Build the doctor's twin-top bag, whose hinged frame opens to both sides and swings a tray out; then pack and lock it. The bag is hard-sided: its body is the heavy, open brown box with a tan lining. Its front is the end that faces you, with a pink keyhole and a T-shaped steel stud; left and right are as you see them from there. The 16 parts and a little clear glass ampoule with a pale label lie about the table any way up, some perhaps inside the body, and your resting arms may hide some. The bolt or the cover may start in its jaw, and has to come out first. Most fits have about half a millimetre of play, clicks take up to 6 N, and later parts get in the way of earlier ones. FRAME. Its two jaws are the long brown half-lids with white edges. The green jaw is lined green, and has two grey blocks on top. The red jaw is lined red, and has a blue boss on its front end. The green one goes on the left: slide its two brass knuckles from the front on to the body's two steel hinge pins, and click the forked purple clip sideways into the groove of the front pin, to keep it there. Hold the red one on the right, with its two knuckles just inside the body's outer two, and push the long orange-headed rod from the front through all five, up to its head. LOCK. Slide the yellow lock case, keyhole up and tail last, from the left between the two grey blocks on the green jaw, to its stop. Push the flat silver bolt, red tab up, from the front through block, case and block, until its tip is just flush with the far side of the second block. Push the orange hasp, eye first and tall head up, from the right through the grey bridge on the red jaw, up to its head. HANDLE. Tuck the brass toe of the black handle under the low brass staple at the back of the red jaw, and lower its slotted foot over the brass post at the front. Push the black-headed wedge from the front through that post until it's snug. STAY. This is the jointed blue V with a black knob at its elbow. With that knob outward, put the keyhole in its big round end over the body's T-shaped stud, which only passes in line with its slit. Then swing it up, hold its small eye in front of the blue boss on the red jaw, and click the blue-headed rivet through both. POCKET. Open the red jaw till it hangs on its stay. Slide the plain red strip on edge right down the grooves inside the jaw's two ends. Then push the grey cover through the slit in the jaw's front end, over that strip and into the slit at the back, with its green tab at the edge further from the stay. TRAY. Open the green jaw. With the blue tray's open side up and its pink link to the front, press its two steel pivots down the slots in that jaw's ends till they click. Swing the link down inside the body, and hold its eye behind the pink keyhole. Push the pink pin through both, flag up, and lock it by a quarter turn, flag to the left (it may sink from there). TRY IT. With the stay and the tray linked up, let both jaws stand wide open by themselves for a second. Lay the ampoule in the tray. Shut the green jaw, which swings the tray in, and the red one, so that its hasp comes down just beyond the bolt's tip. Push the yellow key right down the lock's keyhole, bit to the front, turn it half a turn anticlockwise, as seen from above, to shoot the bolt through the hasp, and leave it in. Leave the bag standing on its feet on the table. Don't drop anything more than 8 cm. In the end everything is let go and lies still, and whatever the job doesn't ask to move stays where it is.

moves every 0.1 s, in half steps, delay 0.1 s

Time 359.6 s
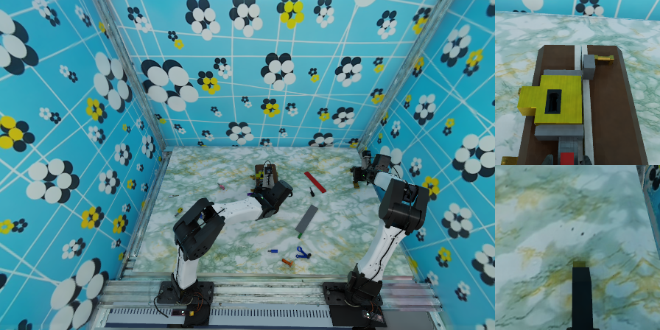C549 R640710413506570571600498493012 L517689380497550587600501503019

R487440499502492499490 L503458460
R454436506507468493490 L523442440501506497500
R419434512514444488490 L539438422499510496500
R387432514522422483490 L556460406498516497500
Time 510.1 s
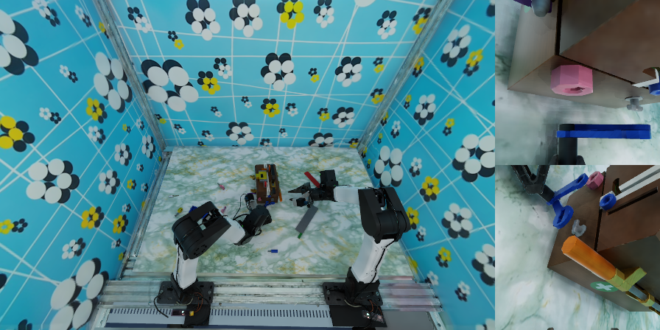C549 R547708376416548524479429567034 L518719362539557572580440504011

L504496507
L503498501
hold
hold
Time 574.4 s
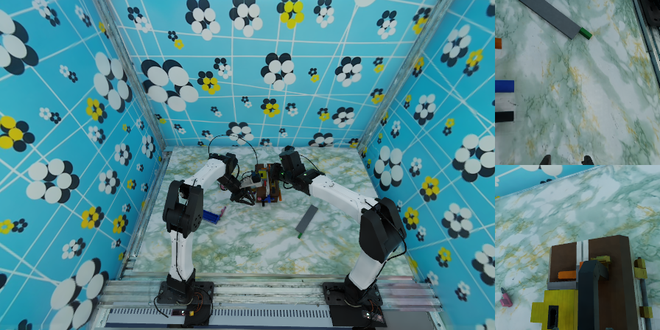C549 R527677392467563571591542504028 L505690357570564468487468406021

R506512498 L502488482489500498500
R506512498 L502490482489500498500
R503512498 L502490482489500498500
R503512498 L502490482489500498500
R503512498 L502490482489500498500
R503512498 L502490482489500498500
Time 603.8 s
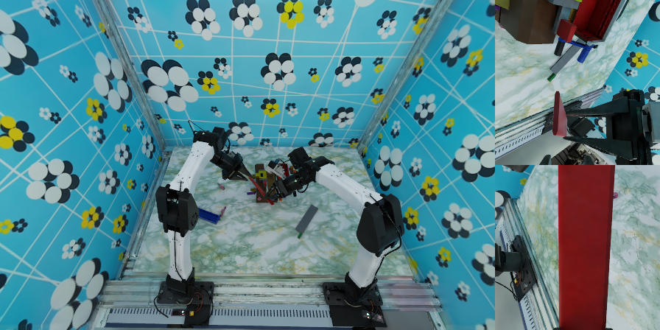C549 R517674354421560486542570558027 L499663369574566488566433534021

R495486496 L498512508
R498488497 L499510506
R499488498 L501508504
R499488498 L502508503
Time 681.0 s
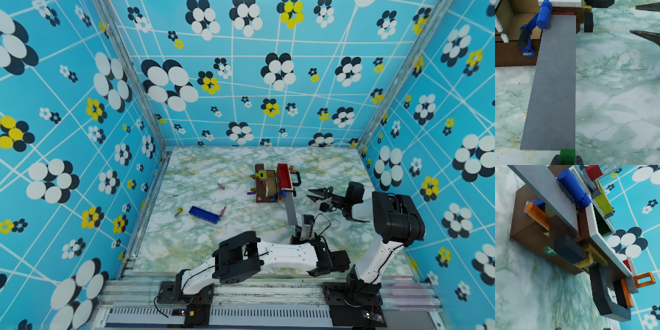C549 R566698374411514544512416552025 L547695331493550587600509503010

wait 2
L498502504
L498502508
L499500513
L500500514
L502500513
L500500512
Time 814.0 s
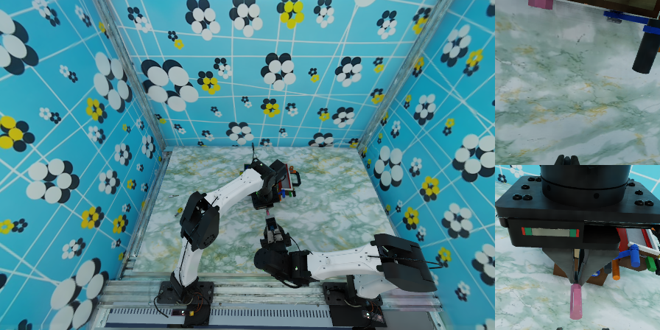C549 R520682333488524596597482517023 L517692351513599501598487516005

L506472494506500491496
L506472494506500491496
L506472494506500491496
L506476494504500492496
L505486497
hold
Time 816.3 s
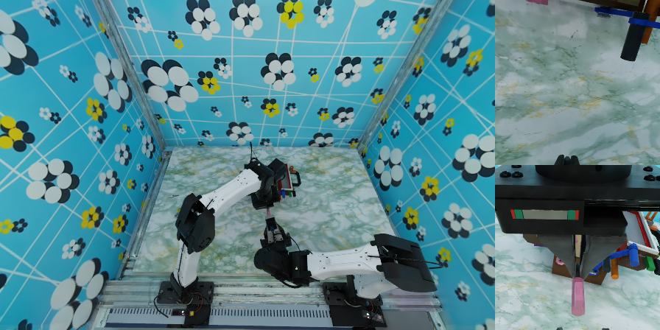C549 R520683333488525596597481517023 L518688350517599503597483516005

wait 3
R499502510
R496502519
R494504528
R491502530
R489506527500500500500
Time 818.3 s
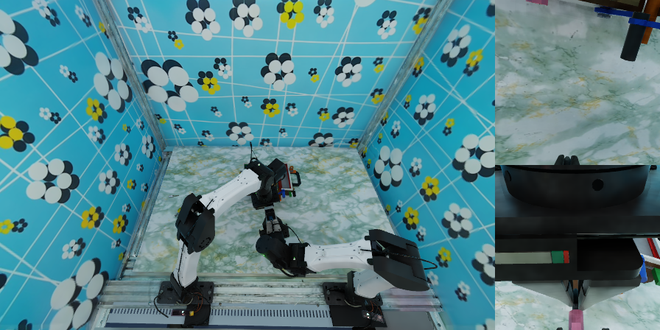C549 R520683341489525596597483516023 L518688350517599503597483516005

R493508504
R493508504
R493508504
R495506503
R497500502
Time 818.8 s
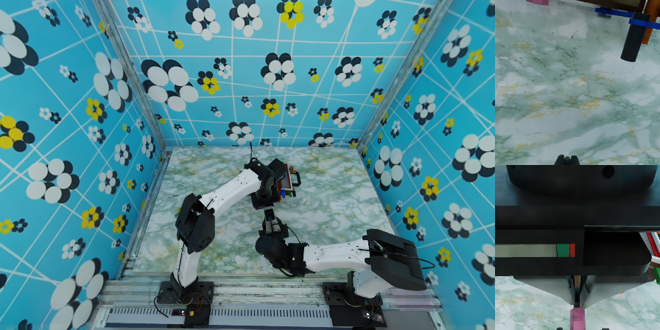C549 R519684342489525596597482516023 L518688350517599503597483516005

R497496502
R497496502
R498496501
R498496501
R497496499
R497498499
R498498501
R498496501
R497496499
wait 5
R497496502502500503500
R497494502
R497494502
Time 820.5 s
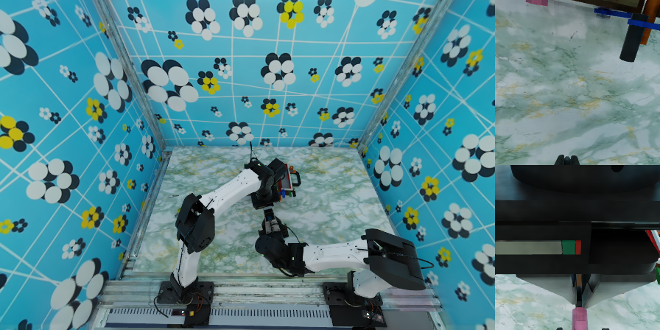C549 R519684342489525596597482516023 L518688350517598504597483516005

hold
R498498501503500501476
R498500501503500501476
R500500500502500499491
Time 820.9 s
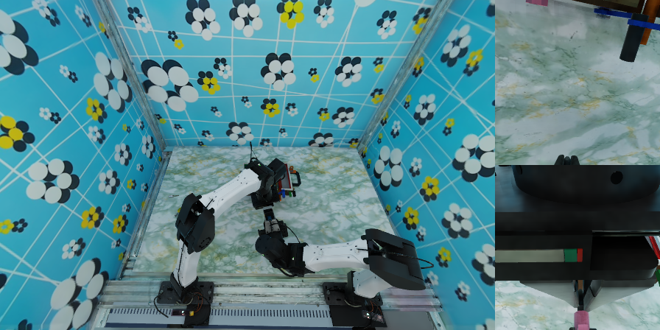C549 R519684342488524596597483516007 L518688350517599504597483516005

R500500500502500499495
R502500499502500499495
R502500499502500499495
hold
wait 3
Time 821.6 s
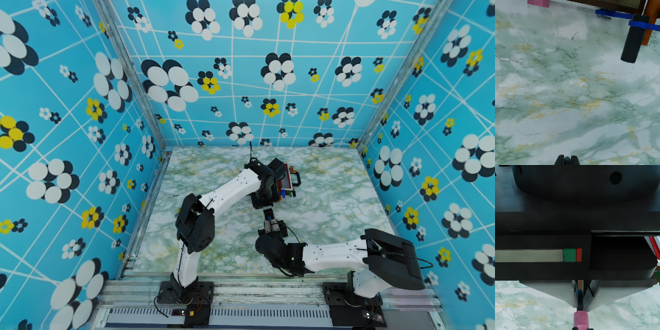C549 R518684342488524596597483516005 L517688350517599504597483516005

L502502496498500501516
L506502494498500501516
L504502495498502501513
R503504501 L501502494
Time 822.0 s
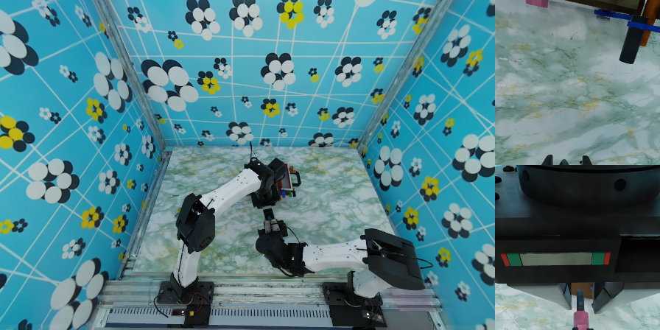C549 R518683342488523597597483516005 L518688350517598503597483517019

R504504499 L496492501
R504504499 L493484504500500500500
R504504499 L491468508
R506504501 L485460510
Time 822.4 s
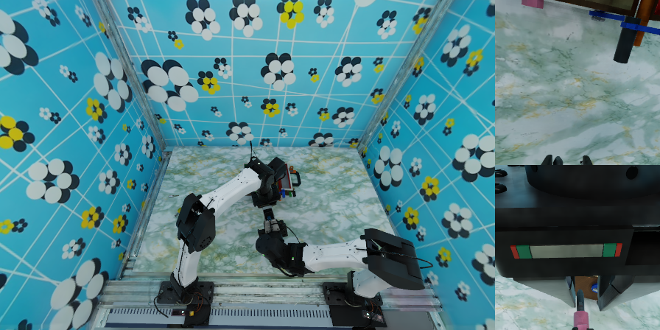C549 R518683342488523597597483516005 L519686351519598504597481517020

R503504501 L481460510
R503504501 L477466505499502506500
L476484496496504508500
L481498493496506508500
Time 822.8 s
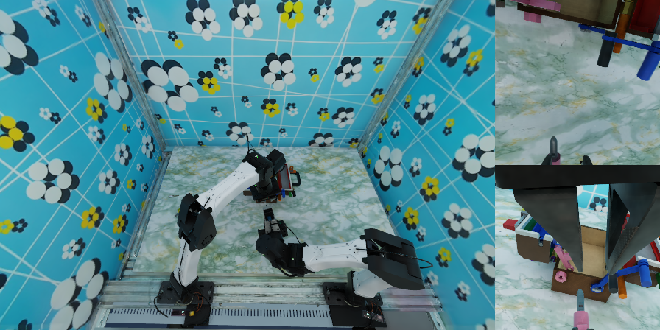C549 R518683342488523597597483516005 L518680353520598506596479518020

L484506494496506508500
L487506494497504507500
L489504498
L489502498
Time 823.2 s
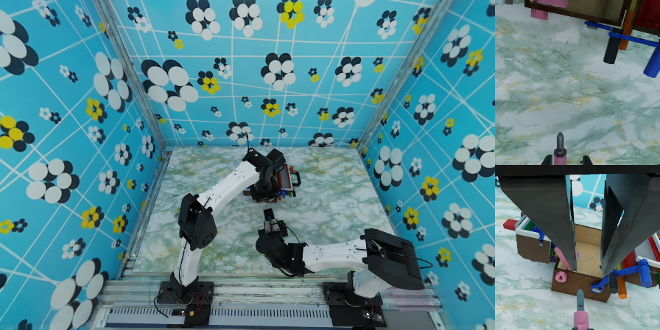C549 R518683342488523597597483516005 L517680353518598504597481518020

L490500499
L490502499
L490502499
L490500499
L490502499
L490502499
L490500499
L490500499
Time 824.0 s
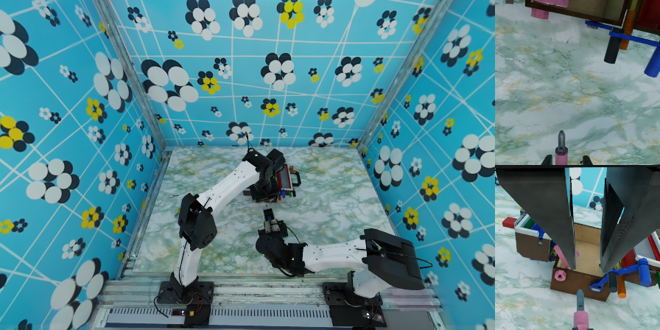C549 R519684342488523597597482516005 L517680353518598504597481518020

L490500499
L490500499
L490502499
L493500500
L494500499
L496500498
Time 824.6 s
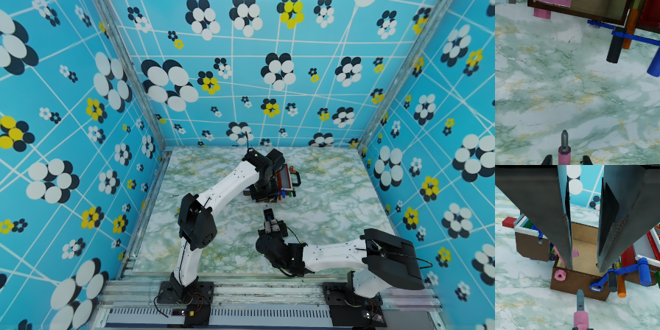C549 R519684342489523597597482516005 L516680353518598503597482517020

hold
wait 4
R496504505499502503495 L497502509501502502500
R492510510499504506495 L496504519504504502500
R485520517498506508495 L496506538507506507500
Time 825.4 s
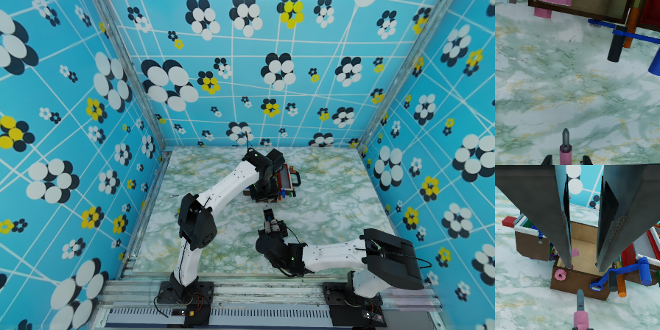C549 R519685342489524596597482516005 L516680353518598503597482516020

R479520526499508513495 L495510551509510511500
R469524537500512522495 L489516571514514515500
R462526544500514529495 L481522580515516519500
R466520539501512528495 L478520569514514517500
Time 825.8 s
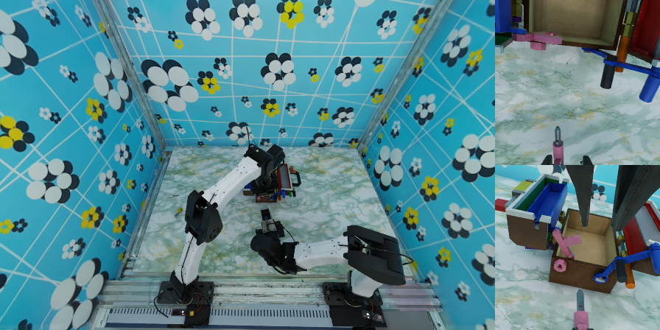C549 R517693347494526596598483510005 L516682363514599508598485510020

R470518534501510528495 L478522562511514517500
R472512530503510527495 L478522550509514518500
R472512530502508525495 L481520548510514515500
R475510528503508522495 L481520541509510513500
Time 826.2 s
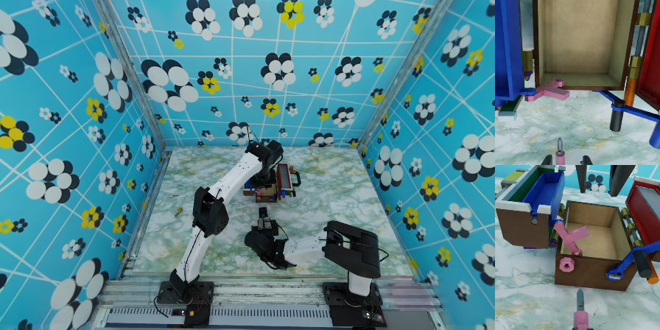C549 R514699351497526596599489505005 L514684371509599512599491504020

R480506525503506519495 L484522527505508511500
R481502522504504517495 L489520519502506511500
R484500520503502515495 L494522513501504509500
R484498520503500512495 L496522512500502507500
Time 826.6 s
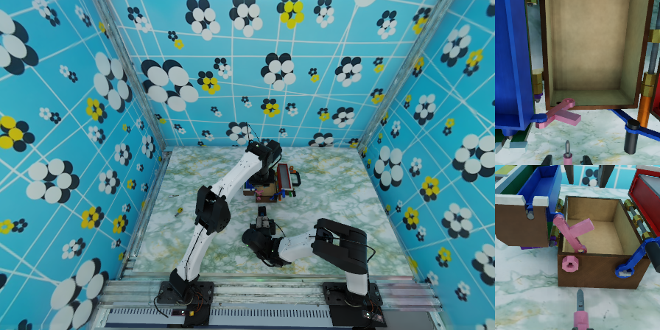C549 R513703353500526597600494502005 L512687375505599513600495500020

R485494517502500511495 L494518509
R482496517502498511495 L494514506499500506480
R480496518501498509495 L494512506497500507480
R480498518501498509495 L496512505497500507494
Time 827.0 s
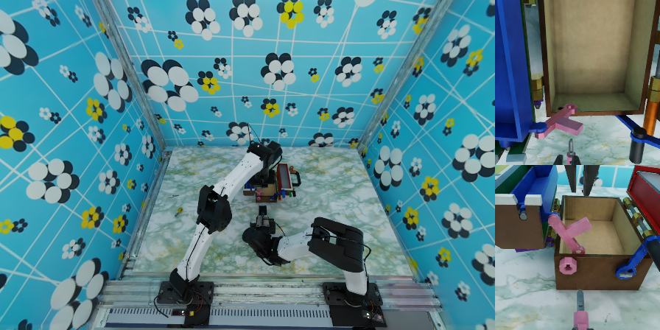C549 R514704355501525597600496500005 L512689375503599512600497499003

R483496514502496506495 L495512503499498506500
R482492509502496506495 L491510501499498506500
R483492507501496504495 L494506502
R486492507 L494506502
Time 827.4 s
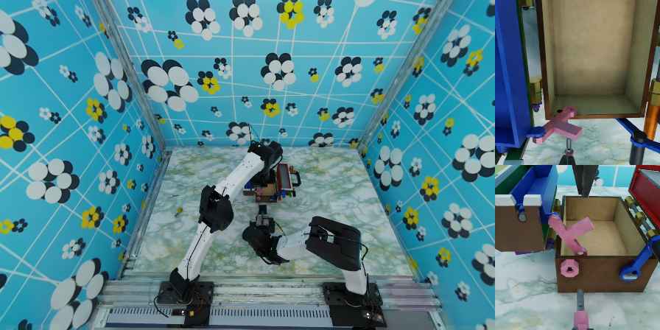C549 R513704356500525597600498500005 L512690376502599511600498499000

R486492507 L494506502
R486492507 L495506503
R486492507 L495506503
R486492507 L495506503
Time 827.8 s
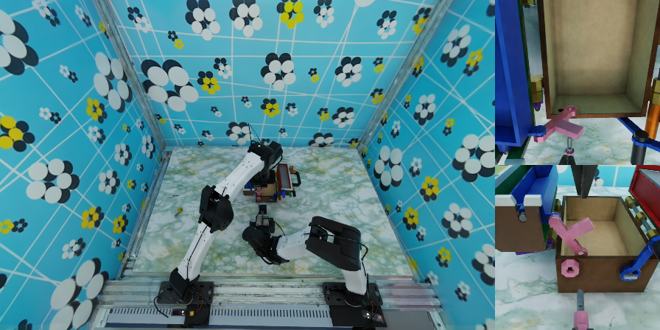C549 R513704356500525597600498500005 L512690376502599511600498499000

R489494505 L495506503
R492498503 L495506503
R496500501 L495506503
L497506502
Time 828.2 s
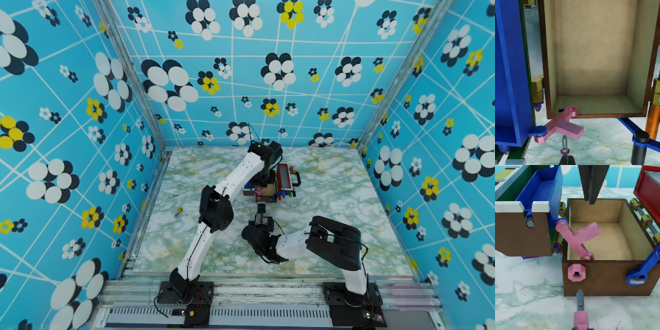C549 R512704357499525597600499501005 L512690376502599511600499499000

L497506502
L497506502
L498506501
L498506501
L498506501
L498506501
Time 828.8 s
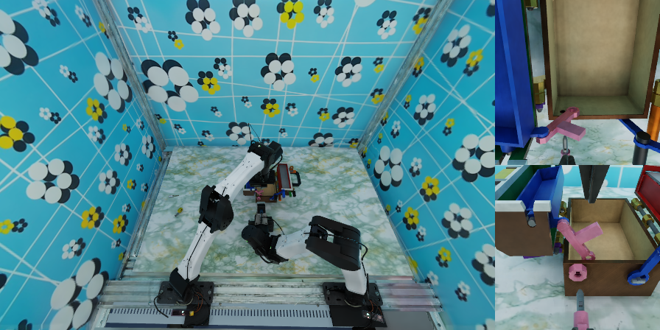C549 R511704357499525597600499502005 L512690376501599511600499499000

L498506501
L498506501
L498504501
hold
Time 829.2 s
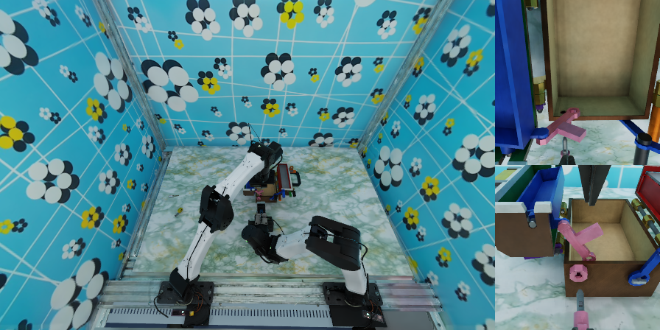C549 R511704357499525597600499502005 L512691376501599511600499499000

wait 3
R499500503 L500508500
R500502507 L500516500
R499504510 L500524500
R502504513 L502518503
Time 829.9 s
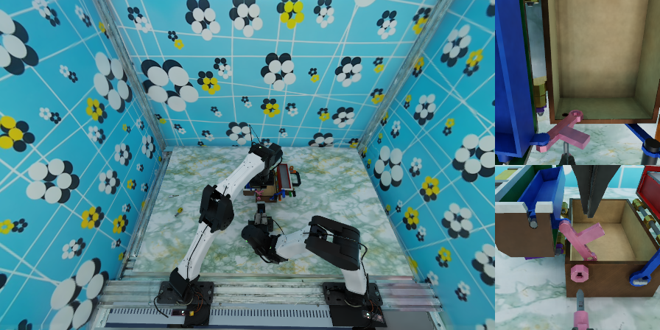C549 R511704358499525597600499502005 L511695375498600508600502499000

R500502512 L505506508507500496500
R499500510 L507496510507500493500
R498500508 L505490508507500493500
R498500508 L504488507507500493500
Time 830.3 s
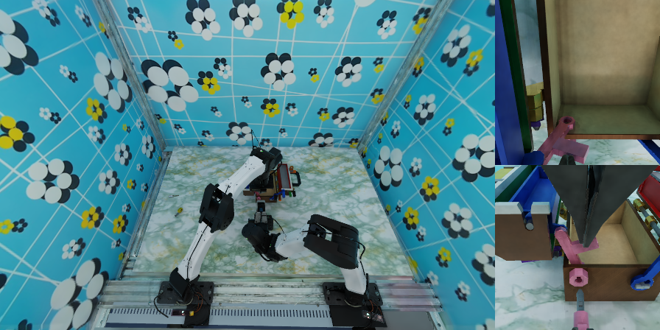C549 R511704359499525597600499501005 L511699375497600507600503499000

R501500509 L505490504507500493500
R501500509 L505492504506500494500
R499498506 L505492504506500494500
R499500503 L505492504504500495500
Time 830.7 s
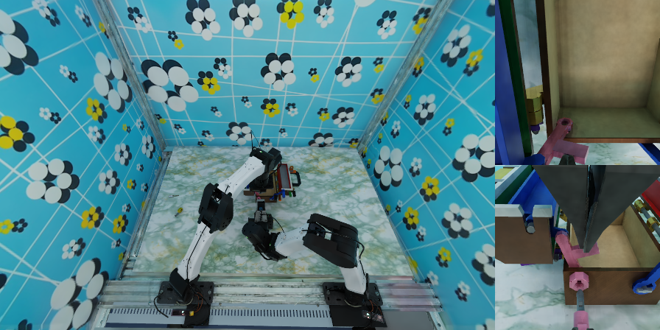C549 R511704360499525597600499502005 L511700375498600508600502499000

L504492502
L504492502
L504492502
L504492502
L504492502
L504492502
L504492502
L504492502
L504492502
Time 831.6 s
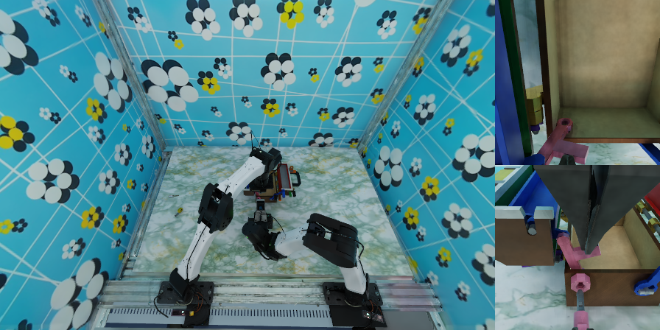C549 R511704361499525597600499502005 L511700375498600508600502499000

L504492502
L504492502
L504492502
L504492502
L504492502
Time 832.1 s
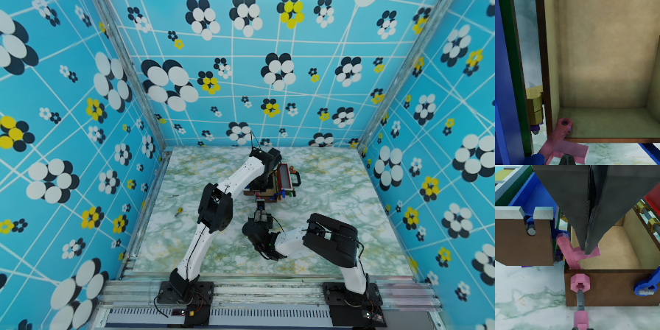C549 R511704361499525597600499502005 L511700375498600509600502499000

L504492502
L503494501
L503494501
L503494498
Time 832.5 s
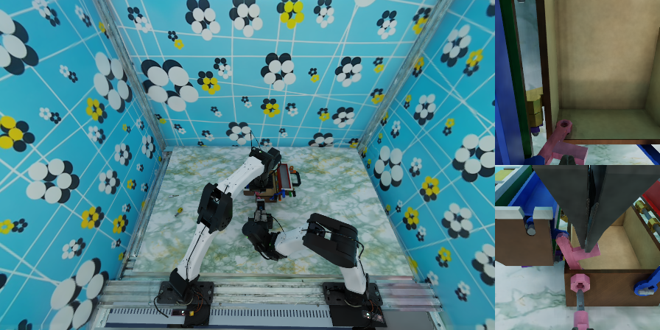C549 R511704361499525597600499502005 L511699376499600509600501499000

L503494498
L503494498
L502494499
L503494498
L502494499
R502500503 L503494498
R502500506 L503494498
R501500509 L503494498
R499500510 L503494498
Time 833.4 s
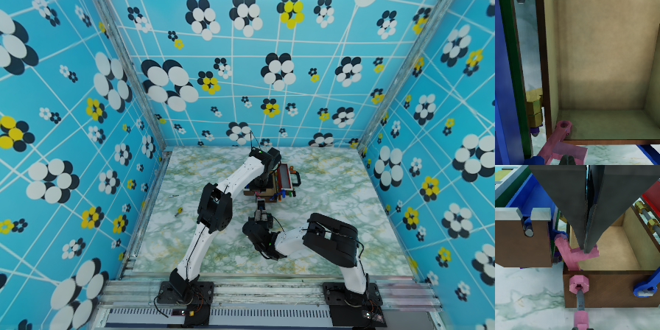C549 R511704361499525597600499501005 L511699376499600510600501499000

R498500511 L503494498
R498498511 L502494499
R499498513 L502494499
R500498514 L502494499
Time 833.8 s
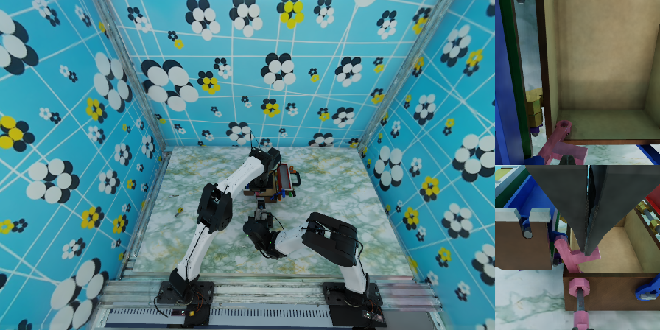C549 R511704362498525597600500502005 L511699376499600510600501499000

R500498512 L502494499
R501498509 L502494499
R501500504 L502494499
L502494499
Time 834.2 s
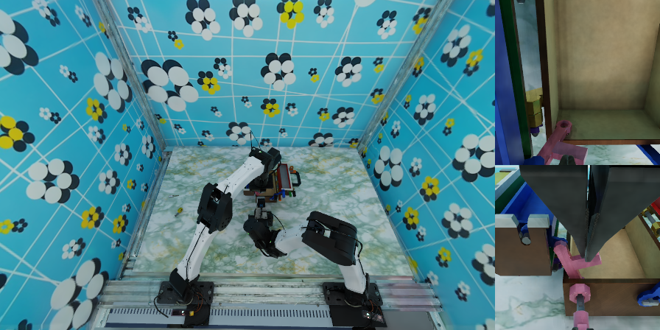C549 R511704363498525597600500502005 L511699376499600510600501499000

L502494499
L502494499
L502496499
L502496499
L502496499
L502496499
L501496497
L502496499
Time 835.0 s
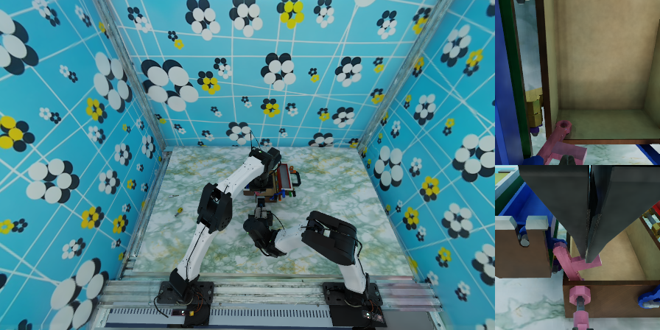C549 R511704364498525597600500502005 L511699376500600510600501499000

L502496499
L501496497
L502496499
L502496499
L501496497
hold
L502496499
hold
L501496497
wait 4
R500500500 L502496496
R498500501 L505496497
R498498504 L505496497
R500498507 L503498498
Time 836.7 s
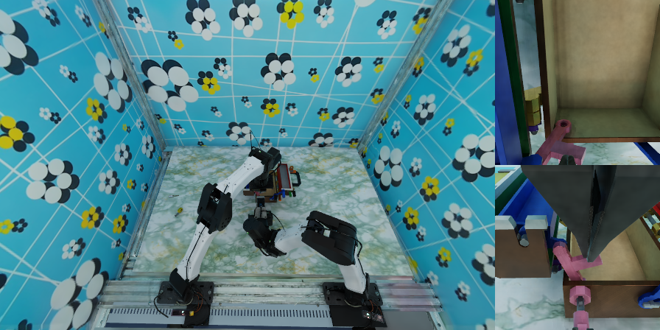C549 R511704364498525597600499502005 L511699376500600510600500499000

R501498509
R500500512
R500500514
R499498517
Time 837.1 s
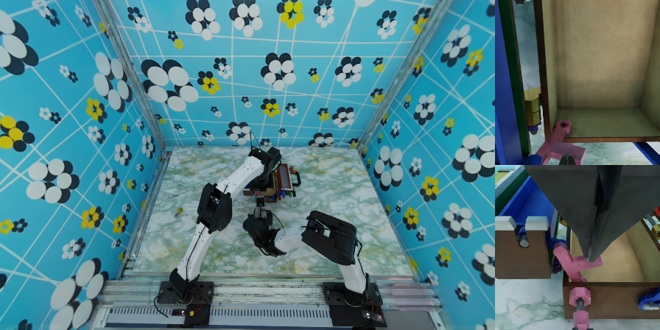C549 R511704365499525597600498502005 L511699376500600510600500499000

R499500517
R501500516
R500500512
R501500509
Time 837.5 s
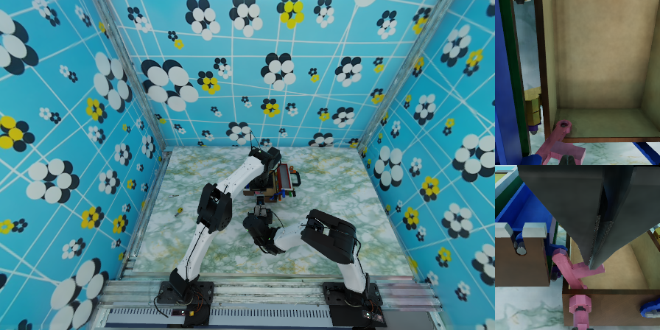C549 R511704366499526597600498502005 L511699376500600510600500500000

R500500507
R500500507
R500500507
R500500507
R501500509
R500498507
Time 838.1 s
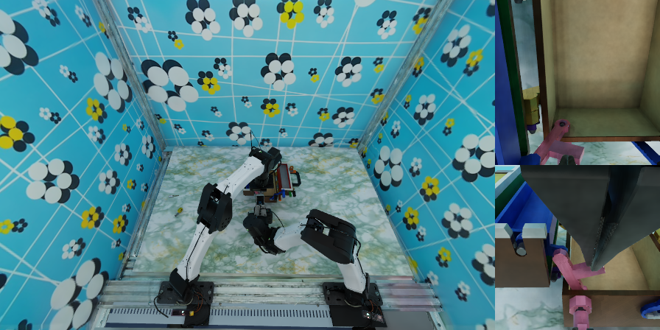C549 R511704366499525597600498502005 L512699376500600510600500500000

R501500504
hold
R500500500 L500500500
hold
hold
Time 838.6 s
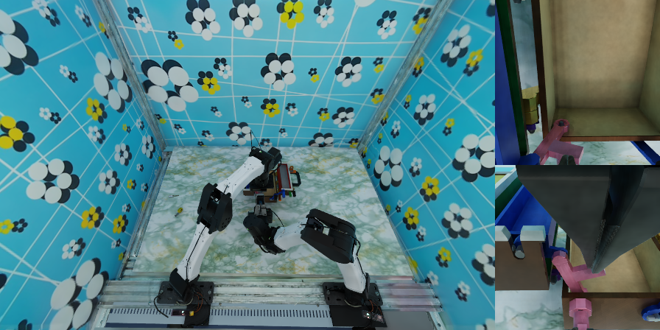C549 R511704367499525597600499502005 L512698376501599510600499500000

hold
hold
L497504499
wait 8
L500502500
hold
L500500500
hold
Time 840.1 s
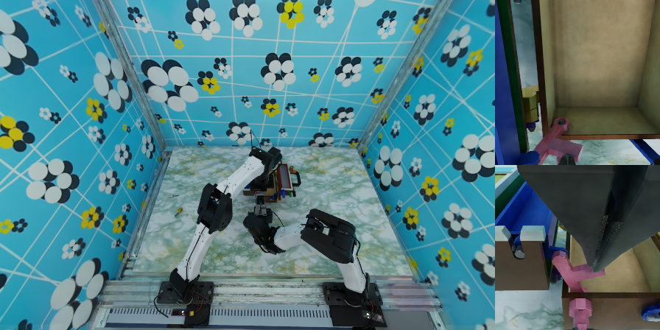C549 R511704367499525597600499502005 L512698376500599510600500500000

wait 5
L500504500
L500504500
L500504500
L500504500
L500504500
L500506500
L500506500
L500506500
L500506500
L500506500
L500506500
L500506500
L500506500
L500506500
L500504500
L500506500
L500504500
L500504500
L500504500
L500504500
R498500497500500493495 L500504500
R495500496500498488495 L500504500
R494500494500500474495 L500500500
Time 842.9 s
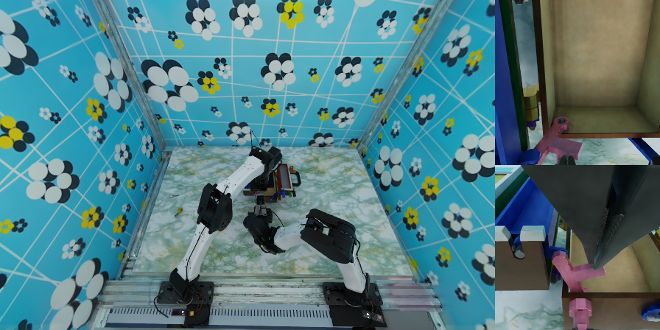C549 R511704367499525597600498502005 L512697376501599510600499500000

R492500496500500464495 L500496500
R491500497501500454495 L500494500
R491500497499500448495 L499492498
R489500495498500446495 L499490498
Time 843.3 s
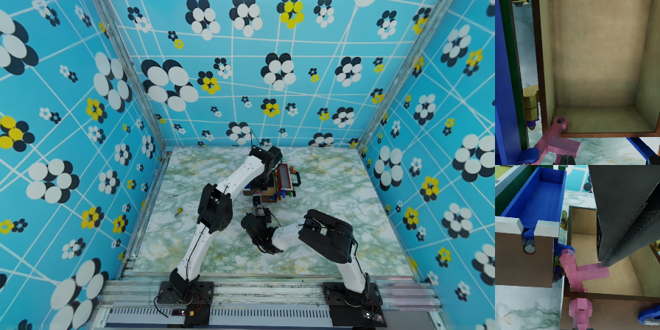C549 R510705367503524597599485501005 L512697376501599511600499500000

R492502496498500446495 L498490497
R492502496498498446495 L498490497
R492502496498498446495 L497492495
R492502496499498458495 L498496497
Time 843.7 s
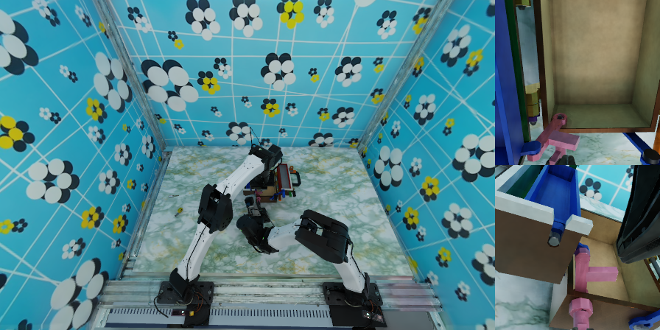C549 R510705367508523597593462501005 L512695376501599511600499500000

R495500496497500471495
R486500497498498482514 L498502497
R480502499497498488512 L498502497
R480502499499498491510
